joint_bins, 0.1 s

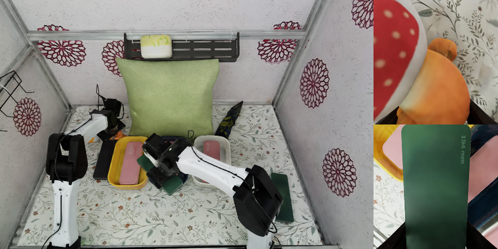R joints 50 104 86 -53 0 6, 267 15 133, 22 24 -95, 70 -71 -2, 70. L joints -7 137 111 -42 -20 -54, 548 290 34, 38 28 -88, 74 -66 11, 69. Camera -108 -69 878, 64 -1 -77, -2 -100 0

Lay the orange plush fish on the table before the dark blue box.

127 133 135 125 132 140 85 128 125 137 118 128 128 83
